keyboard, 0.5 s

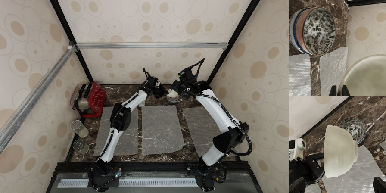R 225 600 541, -6 76 65, 80 42 -42, 88. L 176 709 610, 84 48 24, 48 -87 7, 8. Camera 881, 0 77 63, 100 0 0

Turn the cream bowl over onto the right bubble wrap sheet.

R> x1 L> x8
